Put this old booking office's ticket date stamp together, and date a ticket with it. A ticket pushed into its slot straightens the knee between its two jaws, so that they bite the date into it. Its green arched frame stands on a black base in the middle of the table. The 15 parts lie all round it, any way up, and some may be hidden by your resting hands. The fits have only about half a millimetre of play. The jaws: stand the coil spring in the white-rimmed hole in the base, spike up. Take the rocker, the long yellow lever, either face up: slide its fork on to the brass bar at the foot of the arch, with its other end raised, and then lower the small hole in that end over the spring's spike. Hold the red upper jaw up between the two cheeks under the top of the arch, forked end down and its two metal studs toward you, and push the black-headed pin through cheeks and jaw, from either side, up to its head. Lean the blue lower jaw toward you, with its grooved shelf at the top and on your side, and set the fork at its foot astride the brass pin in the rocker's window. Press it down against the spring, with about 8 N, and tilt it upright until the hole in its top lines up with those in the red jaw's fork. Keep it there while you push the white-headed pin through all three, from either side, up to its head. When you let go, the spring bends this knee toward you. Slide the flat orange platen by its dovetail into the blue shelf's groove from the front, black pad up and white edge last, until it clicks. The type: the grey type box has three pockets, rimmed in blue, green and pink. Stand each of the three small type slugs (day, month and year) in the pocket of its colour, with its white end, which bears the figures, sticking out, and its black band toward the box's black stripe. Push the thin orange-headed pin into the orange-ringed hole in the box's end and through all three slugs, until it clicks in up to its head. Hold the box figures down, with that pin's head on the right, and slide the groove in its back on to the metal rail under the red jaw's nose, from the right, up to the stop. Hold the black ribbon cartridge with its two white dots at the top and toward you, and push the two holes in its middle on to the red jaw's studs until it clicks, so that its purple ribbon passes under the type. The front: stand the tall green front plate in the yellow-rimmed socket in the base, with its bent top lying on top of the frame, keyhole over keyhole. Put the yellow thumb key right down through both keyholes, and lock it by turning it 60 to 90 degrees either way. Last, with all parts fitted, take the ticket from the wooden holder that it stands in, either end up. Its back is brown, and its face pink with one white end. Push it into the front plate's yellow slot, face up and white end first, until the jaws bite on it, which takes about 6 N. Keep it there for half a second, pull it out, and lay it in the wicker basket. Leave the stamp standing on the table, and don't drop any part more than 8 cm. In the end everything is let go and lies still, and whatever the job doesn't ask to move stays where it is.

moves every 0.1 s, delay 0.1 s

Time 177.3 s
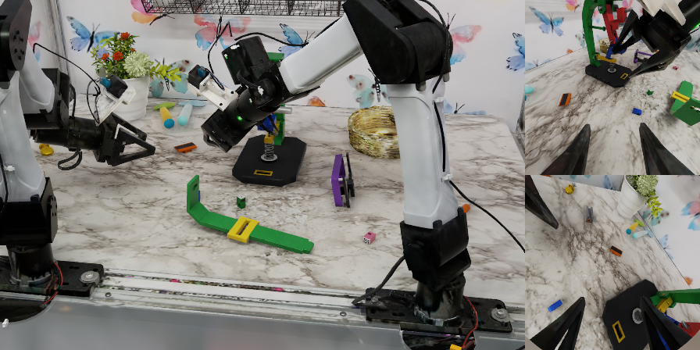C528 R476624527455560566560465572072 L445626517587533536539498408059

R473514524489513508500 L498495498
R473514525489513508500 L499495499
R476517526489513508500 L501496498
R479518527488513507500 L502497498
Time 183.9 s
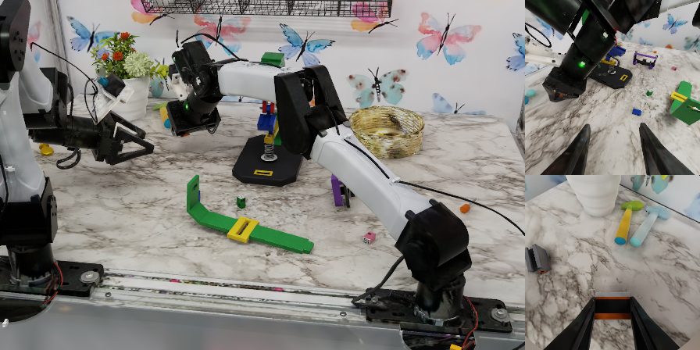C528 R455641564463570561586501551043 L444625517588532536538500407059

R502504498
R501502499
R500502499
R500503499
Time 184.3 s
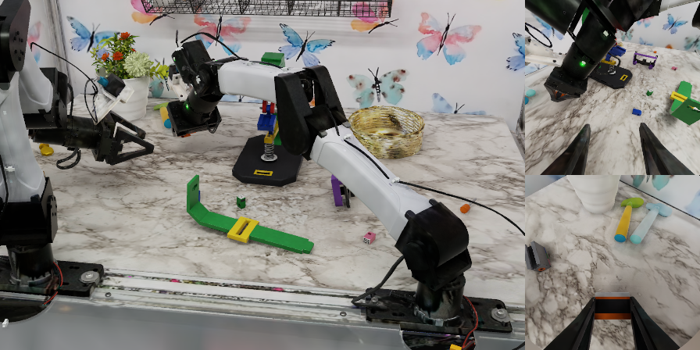C528 R455641563464571560586501551043 L444625517588532536538500407059

R500502499
R500502500
R500502500
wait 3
R499498501
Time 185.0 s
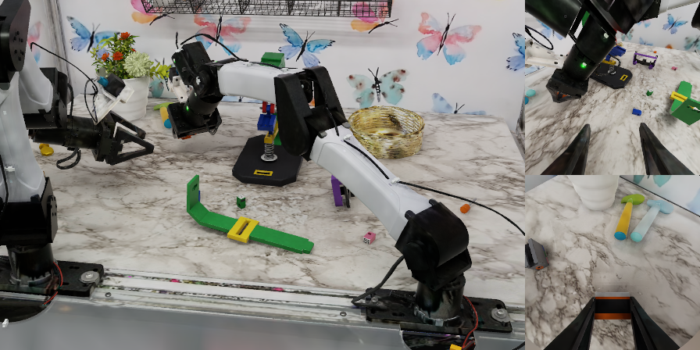C528 R455642563464572559586501551043 L444625517588532536538500407059

R500498501
hold
hold
R499497496500495500490 L497498490
R499494493500491500490 L495497481
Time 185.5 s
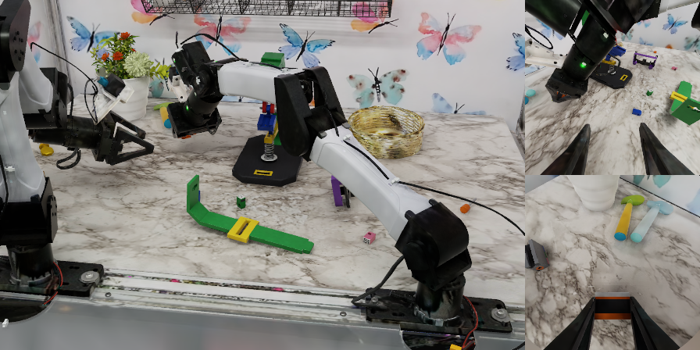C528 R455642563464572559586501551043 L444625517588532536538500407059

R498491483500484499490 L495498471
R496475478503478501490 L496500463
R492459474506474504490 L499504466
R489460469507471505490 L500504471
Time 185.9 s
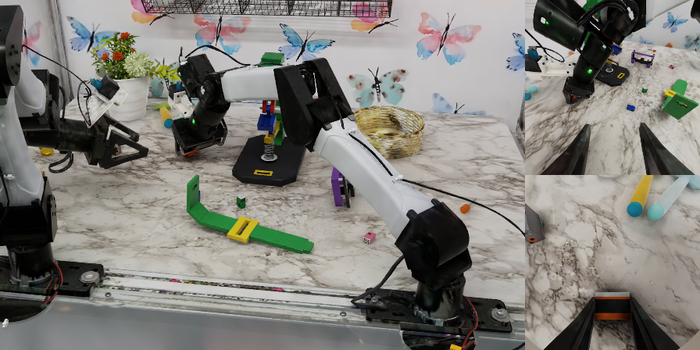C528 R457650556461578549579501562043 L442624511586533538540501408059

R486465466507470505490 L502503481499503498500
R485472463506469505490 L502502486499502498500
R486478462506469504490 L502500490
R486481460505469504490 L502500492
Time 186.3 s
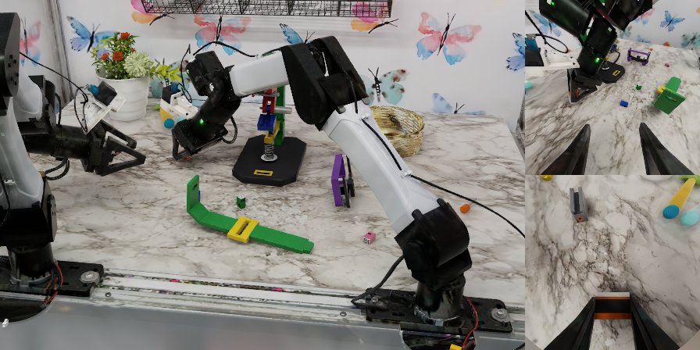C528 R456647545448577536560502580043 L442625507586534538540500408059

R488480471505477504490 L502499493
R490480475505477504490 L502499493
R492482476505477504490 L501499494
R494482478504480504490 L501498496
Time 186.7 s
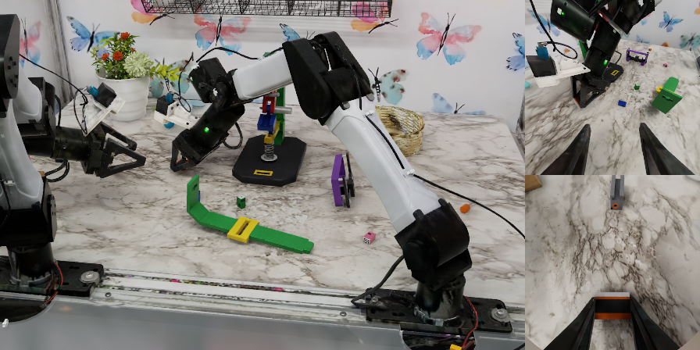C528 R455649537441577524541503591043 L442626505587533537539500408059

R495484479503481503490 L501499498
R497486481502482503490
R497487483501484503490
R498489485501487502490
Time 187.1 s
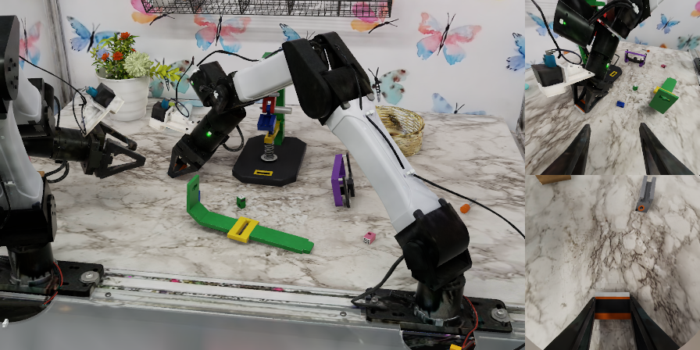C528 R453650533437576515525501597043 L442625505588532536538500408059

R499492489501491502490
R499495492501494502490
R499496493500495502490
R500498494499497502490
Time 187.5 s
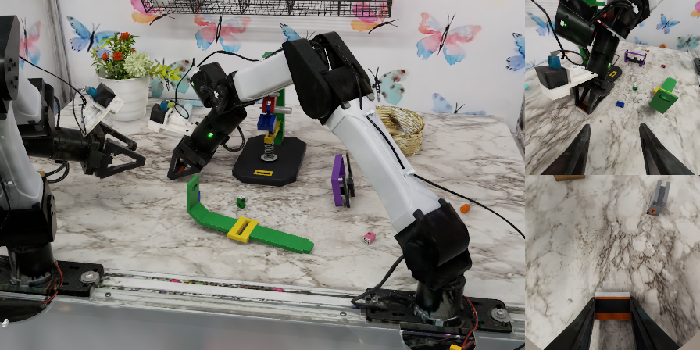C528 R453650531436576512518500598043 L442625504588532536538500408059

R500501494499497502490
R500502495499497501490
R500503494
R501503494
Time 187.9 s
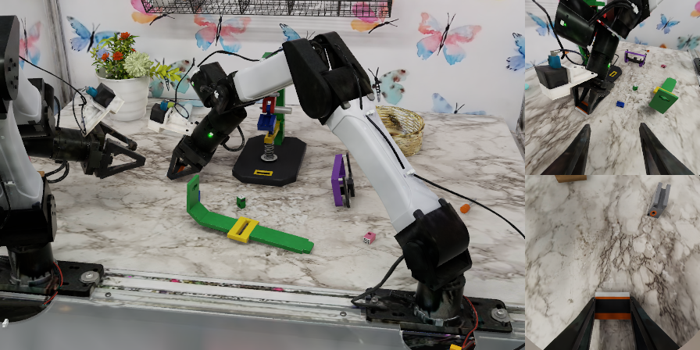C528 R453649531435575512518500598043 L442625504588532536538500408059

R501503494
R501503494
R501503494
R501503494
R501504494
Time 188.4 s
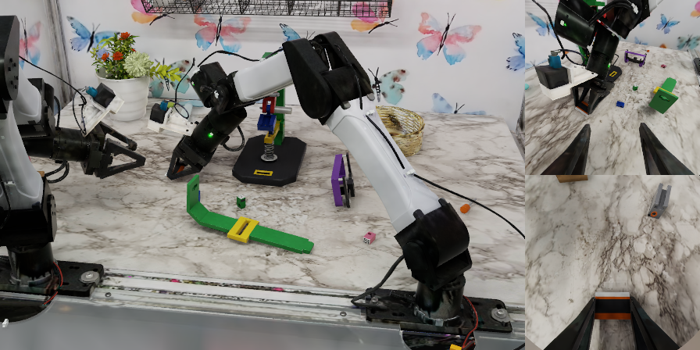C528 R453650531435575511517500599043 L442625504588532536538500408059

R501503496
R500500498
hold
hold
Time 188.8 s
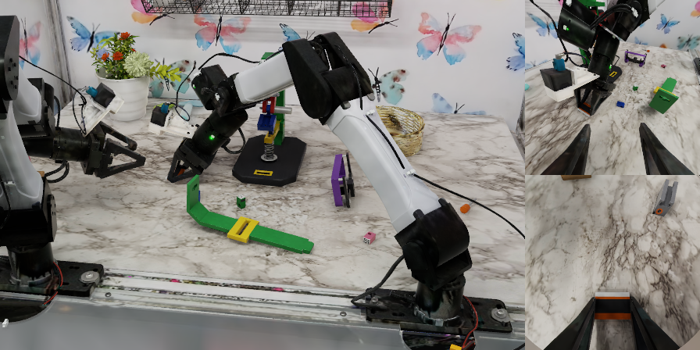C528 R453650530434575509515501599043 L442625505588532536538500408059

R500499499500500500526
R499499499500500500526
R499498499501500500518
R499497499
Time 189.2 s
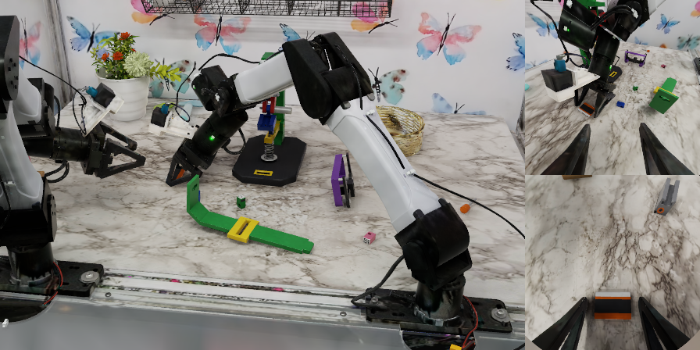C528 R453651529435575509515502599068 L442625505588532536538500408059

R502495500
R505491500
R512485499
R518478498
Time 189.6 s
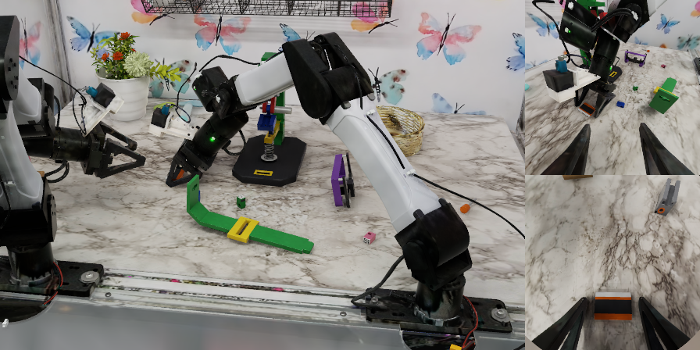C528 R453651529434575509515502599068 L442625505588532536538500408059

R516479499
R510480500
R503481500
R500485498
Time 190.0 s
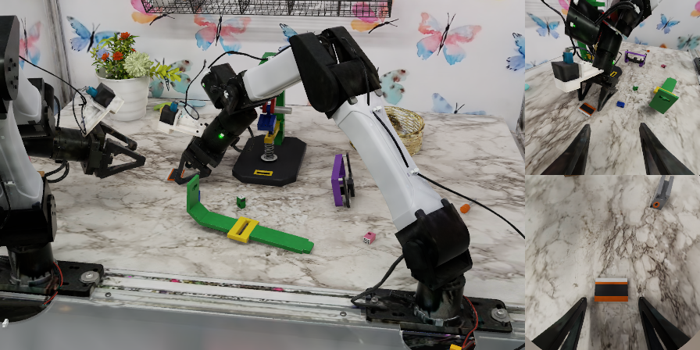C528 R457650529435575509516502599068 L442625505588532536538500408059

R500485498
R500485498
R500486499
R499489500
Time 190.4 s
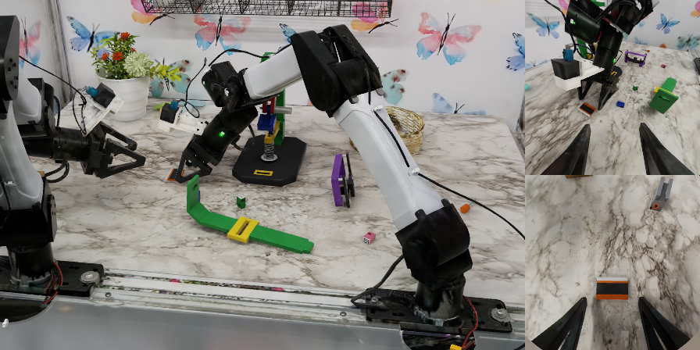C528 R458648529435575509515501599068 L442625505588532536538500408059

R500495500
hold
hold
hold
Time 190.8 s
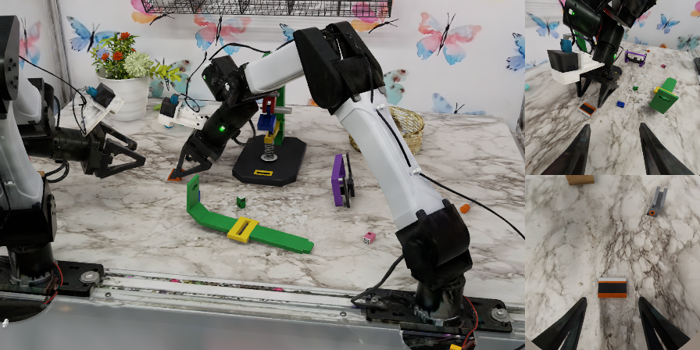C528 R458646529434575509515501599068 L442625505588532536538500408059

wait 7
R501493495 L499501503500502503500
R503485488 L499502506500504505500
R508475480 L499506516499508509500
R512465474 L499508524499511511500
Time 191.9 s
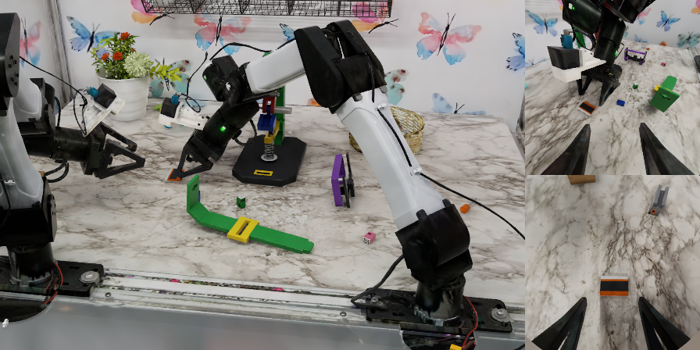C528 R459645527435575509515501599068 L442626506587534535537500407059

R509466476 L501510521499511511500
R509469473 L503515519499513511508
R510475470 L505519519499514511508
R511484471497501498500 L505518520498513510505
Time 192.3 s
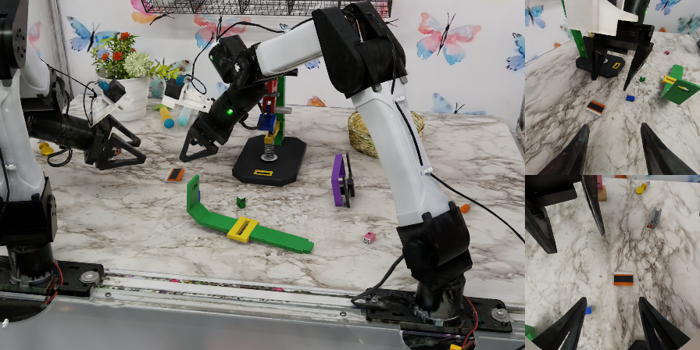C528 R462632520433573510514499599068 L442629514586544526527503404064

R511481471497502498500 L506519520498514510506
R510480471498502499500 L507519518498515510505
R511483471497502498500 L507519516497514509500
R509485474498502498500 L507519512497515508500
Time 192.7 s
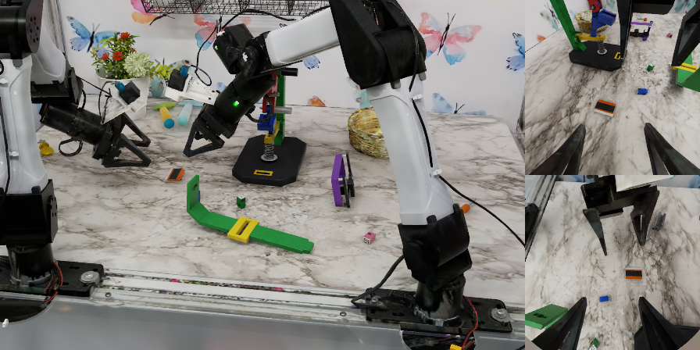C528 R465625512433574510513499599068 L443635524584552514514505401071

R508490480498503498500 L507517507496514507500
R508496482497503498500 L507516506496513506500
R507499485497503498500 L506514502495512505500
R505501490497502498500 L504510497495508503500
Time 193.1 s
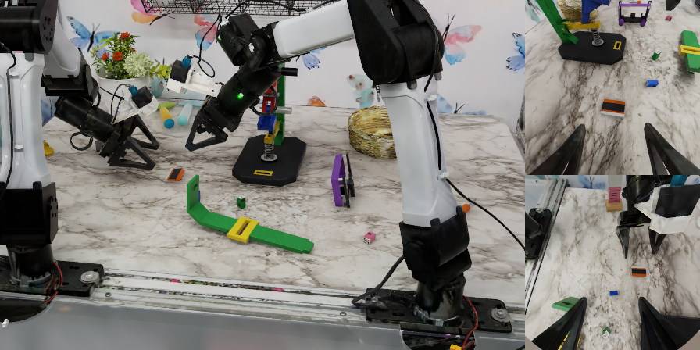C528 R467619506433573510514499599068 L445639529581558504501506400071

R504501491498502498500 L504509496495508502500
R504501491498502498500 L505508495495508502500
R504499490498502498500 L506509499495509502500
R504499491498502498500 L506508498495508502500
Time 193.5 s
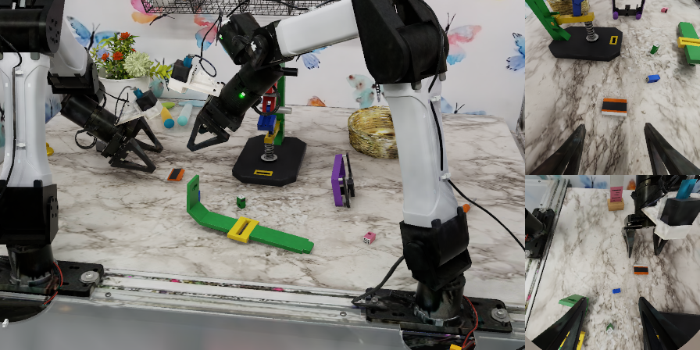C528 R468618504433574510514500599068 L446642531580561498494505400071

R503500493498502498500 L506508496494507502500
R503503495498502498500 L506508495494506501500
R502505495498502498500 L505507494494505501500
R502504496498502499500 L503506494494503500500
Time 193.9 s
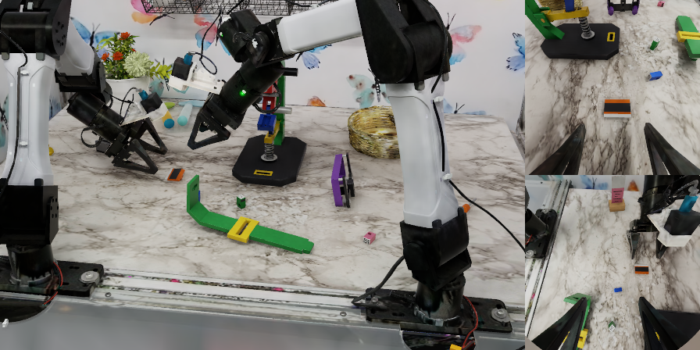C528 R468617503433574510514500599068 L447643532578562493488505401071

R502504496498502499500 L502504493495502500500
R501503497 L503502494495502500500
L503502494495501500500
L503502494495501500500
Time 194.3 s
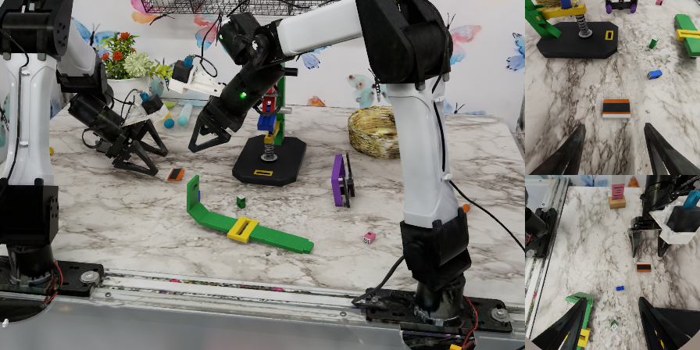C528 R469618502434575509515501599068 L447644531578562492487504401071

L502502495496501500500
L501502497497501500500
hold
hold
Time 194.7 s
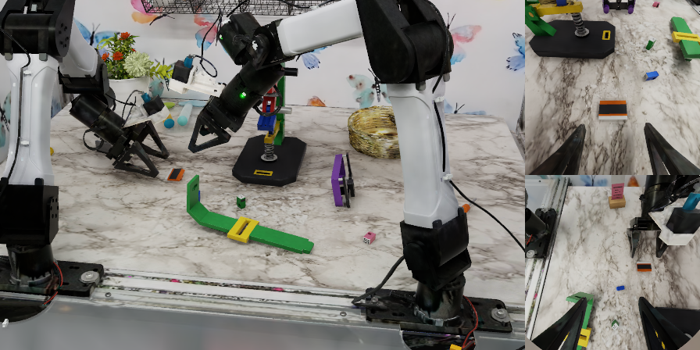C528 R469618502434575509516501599068 L448645530578562489486500401071

hold
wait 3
L504502500
L507504500
L509506500
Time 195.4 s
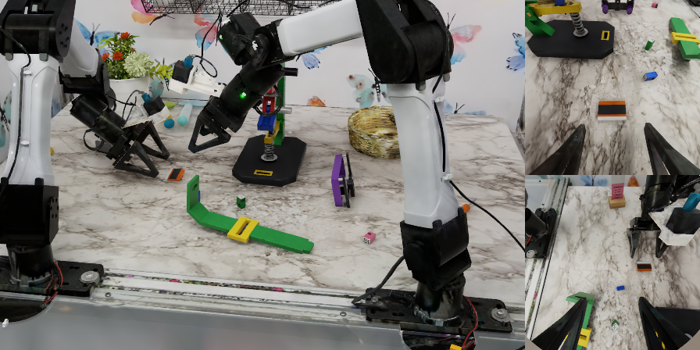C528 R469618502434575509516501599068 L448645530577562488485500401071

L510508500
L509511499
L508512498
L506510498
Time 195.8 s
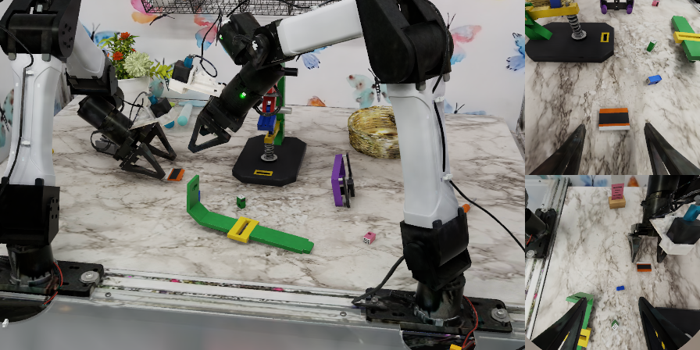C528 R469618502434575509516501599068 L451646530577562488483501401071

L505510498
L505509498
L504509498
L505508498
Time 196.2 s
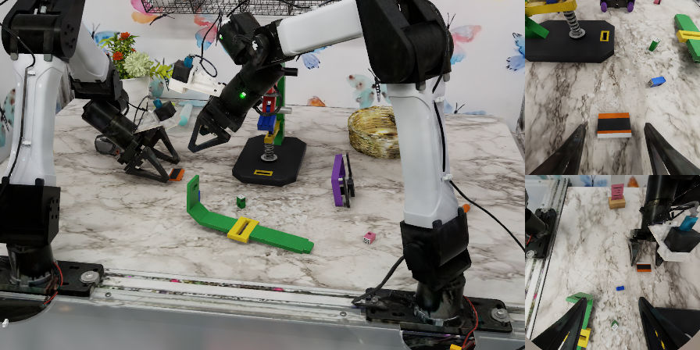C528 R469618502434575510516501599068 L453648530577563488484501401071

L505508498
L503507498
L501506498
L500506498
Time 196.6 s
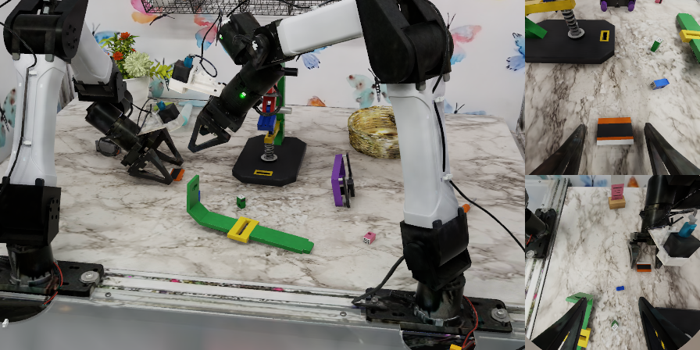C528 R469618502434575510516501599068 L455648530577563488484501401071

L500505498
L500505498
L500504498
L500502499
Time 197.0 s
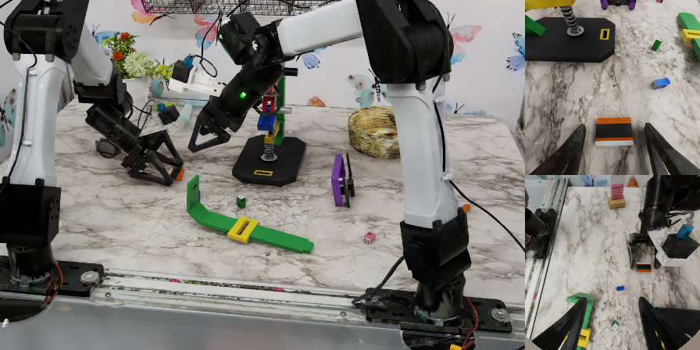C528 R469618502434575510516501599068 L455649529577563488485500401071

hold
hold
hold
hold
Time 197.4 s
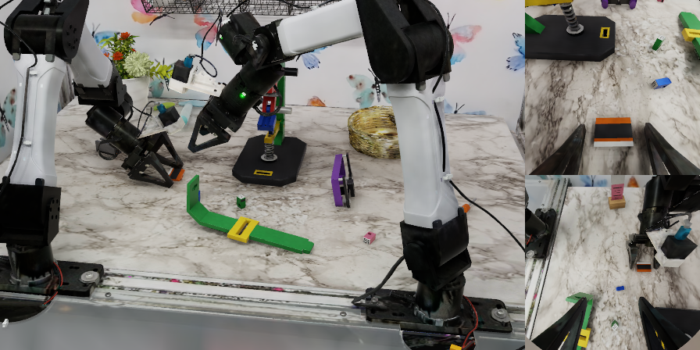C528 R469618502434575510516501599068 L455650529577563489485500401071

hold
L500499500500500499462
L500499500500500499462
L500499500500500499480
L500499500500501499491
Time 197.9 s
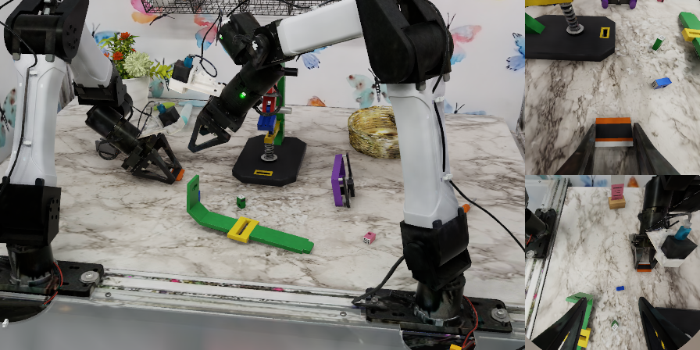C528 R469618502434575510516501599068 L455650529577563489485500401043

L500499500500500499491
L500499500500500499491
L499496500
L499492501
L499484500
L500475501
L500471503
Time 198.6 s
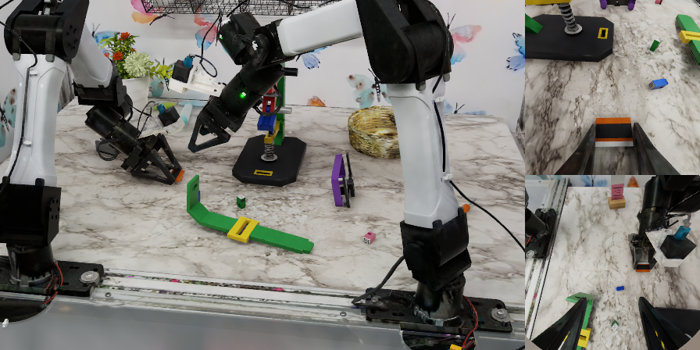C528 R469618502434575510516501599068 L455650528577562487485497401043

L501467505504500499490
L501471505505500499490
L500477505504500499490
L500482505504500499490
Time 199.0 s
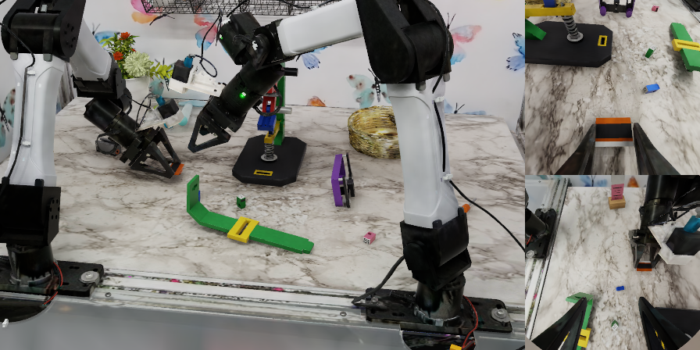C528 R469618502434575510516501599068 L455646528577562486485497401043

L500484506504500499490
L500485506504500499490
L501485506505500499490
L500486506505500499490
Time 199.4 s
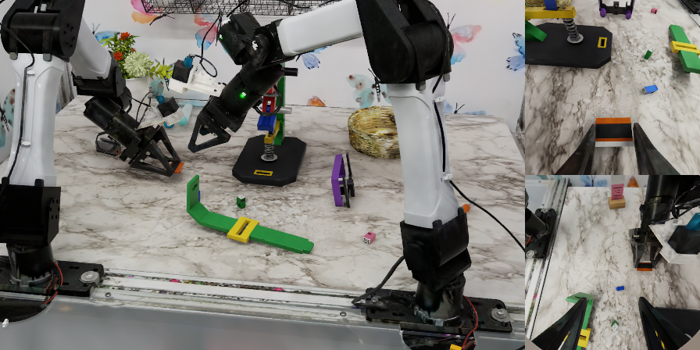C528 R469618502434575510516501599068 L455645528577562486485496401043

L500489505504500500490
L500495503
hold
L499502499
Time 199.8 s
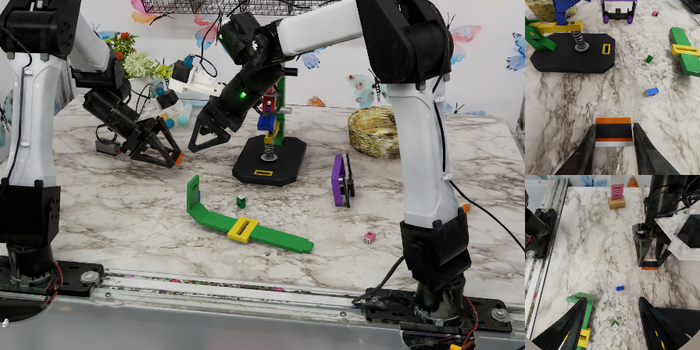C528 R469618502434575510516501599068 L455641529578562489485501401043

L499502499
L499502499
L499502499
L499502499
L499502499
L499502499
L500502499
L499502499
R512499501500503502500 L503499499500496500490
R525497502499506505500 L506497498500492499490
R536496501499508508500 L510493499501488498490
R542491506500511511500 L513489504503485497490
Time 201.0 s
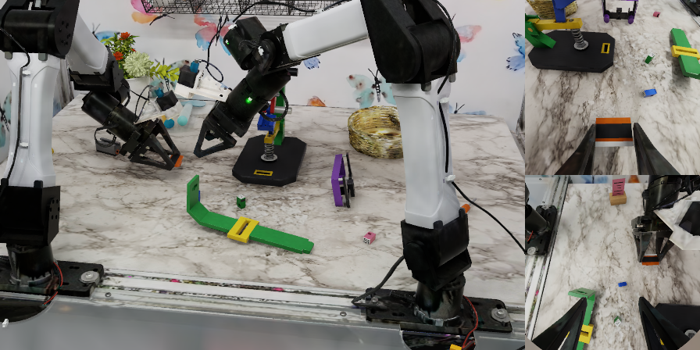C528 R473620500434574510518503598068 L455641528578562491489499401043

R539489506502510512500 L517487507504485497490
R537492505502509512500 L519488507504485497490
R536494505503508511500 L520489509504484497490
R536496505503507511500 L518490509504483498490
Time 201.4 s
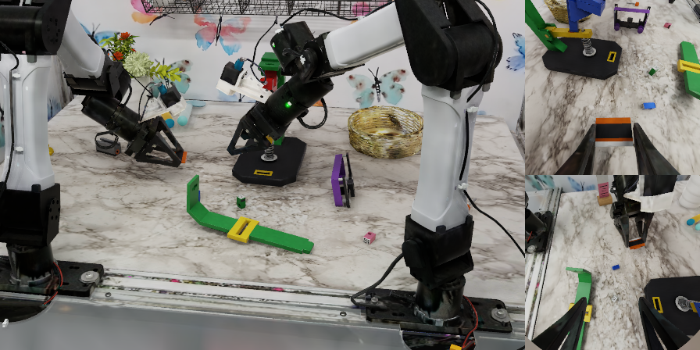C528 R488619501429568518529505596068 L458638525580560502503500400043

R537497505503507510500 L519489511504482498490
R537497504504506510500 L519488512505481497490
R537498503504506509500 L519487513506481497490
R537499503505505509500 L521486512506480497490
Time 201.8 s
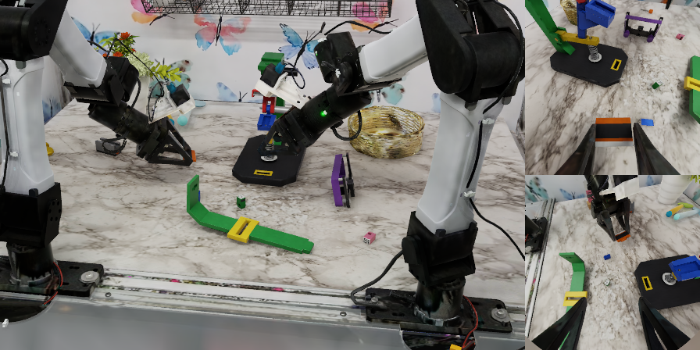C528 R502620502426562526539507592068 L463637523579559514518499402043

R538500503506505509500 L522484513507479496490
R537501502507504508500 L522483513507478496490
R538502502507504508500 L522483514507477495490
R537501501508504508500 L522482515507476495490
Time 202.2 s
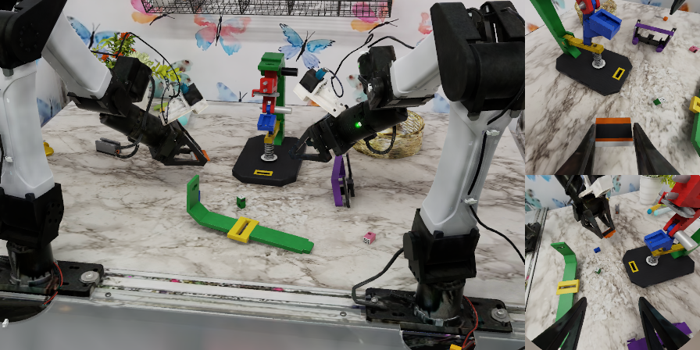C528 R516622502424555535547508588068 L470635521576559526533500405043

R537502501508504508500 L521481514508476495490
R537502500509504507500 L520480514508475495490
R538502501510504507500 L519479515508474494490
R537502500510505507500 L518479515508474493490
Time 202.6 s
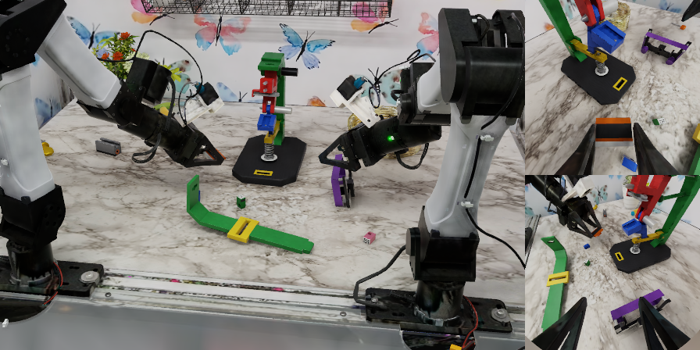C528 R530625503425548545555508583068 L477634520571559540548502412043

R534502500511505507500 L520478514508472493490
R531502500511505507500 L523477513508469492490
R524501500509503505500 L524475513509467491490
R517501501507501504500 L524473516509464490490
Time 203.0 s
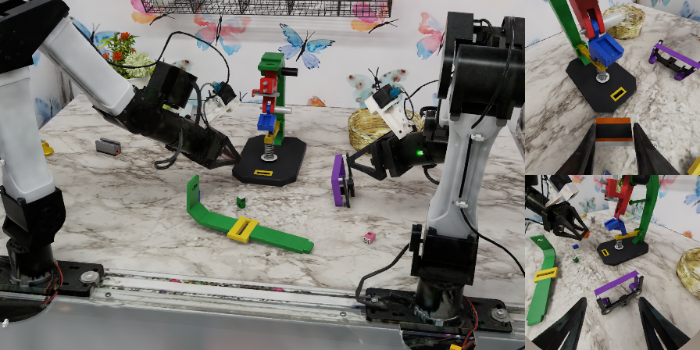C528 R543626503427538557563505578068 L484632517562558554564504423043

R508500501505498502500 L522473520509463490490
R502501499503498502500 L519474520509464490490
R499502498 L510479518508470492490
R499502499 L505484516507472493490
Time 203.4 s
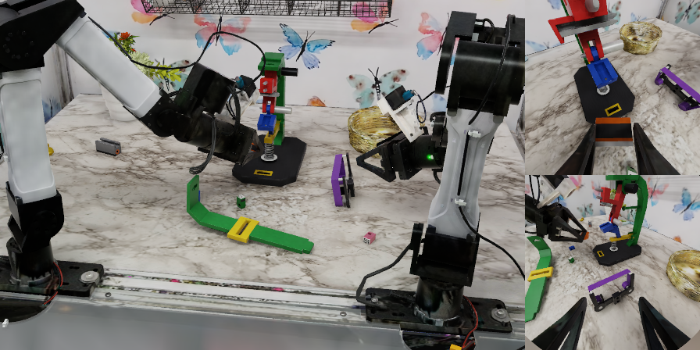C528 R546625503427534559563501577068 L493628518548552571581504442043

R500503499 L503487515506474494490
R500503499 L506488512506476494490
R500503499 L506488510505481494490
R500503499 L504489509505481495490
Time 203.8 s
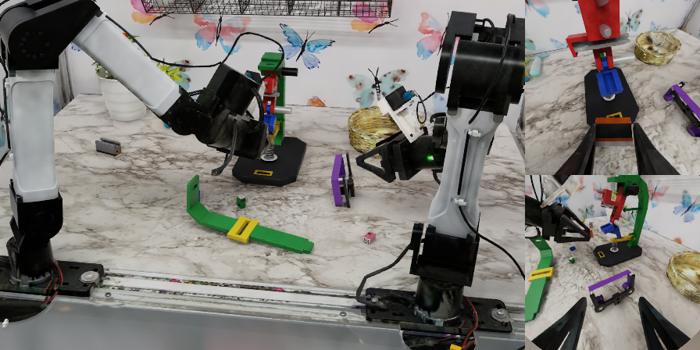C528 R546625503426533559563501578068 L496626520534549580591504459043

L504490509505480495490
L504491508506484495490
L504492507505486496490
L502492508505488497490
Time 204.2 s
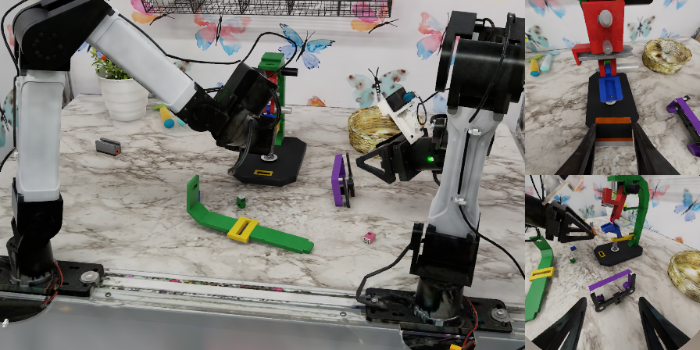C528 R546626503426533559563502578068 L497625521525548584595502470043

L504491507505490497490
L504492505505493497490
L503494503505494497490
L503495503505495497490
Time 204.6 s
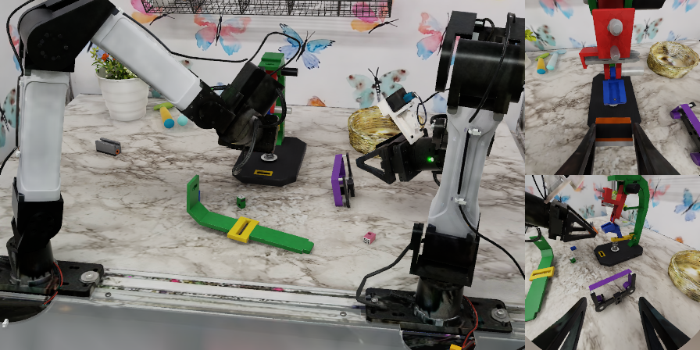C528 R546626503426533559563502578068 L497624522521548585597502475043

L504494503505495497490
L505494503505496497490
L505494504504497497490
L504492504504497497490
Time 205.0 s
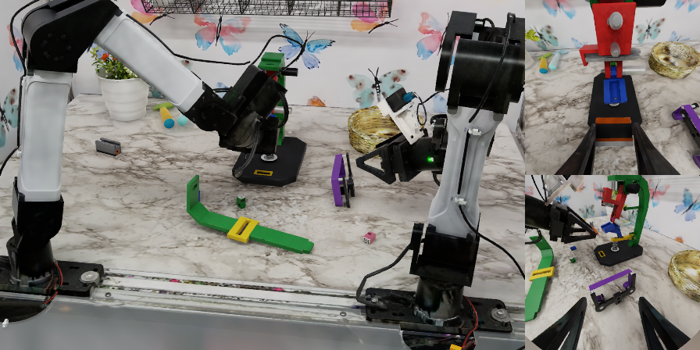C528 R546626503426533559563502578068 L497625522519546587597503478043

L502493503503498497490
L501496502
hold
hold
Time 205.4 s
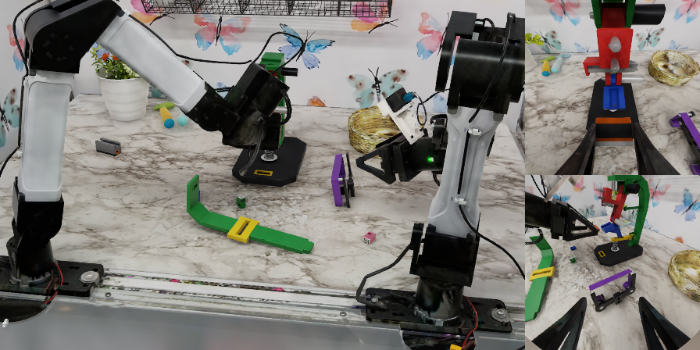C528 R546626503426533559563502578068 L498622523518543589598500480043

L500502499
L499503499
L499503499
L499503499
L499503499
L499503499
L499503499
L499503499
L499502501
L500502503498499501490
L500502505
L501501506498498501490
L502498506
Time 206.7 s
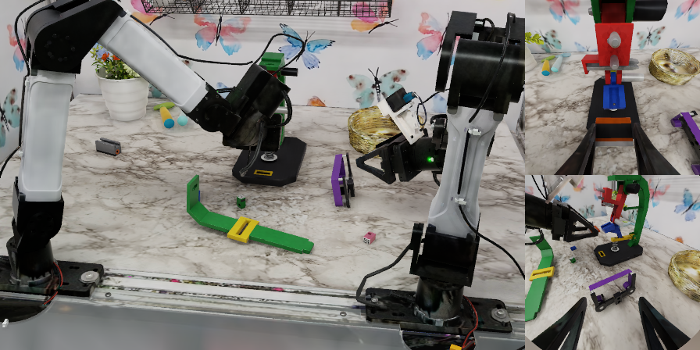C528 R546626503426533559563502578068 L498624523517544588598502480043

L503495506
L502495506
L501496506
L501496506
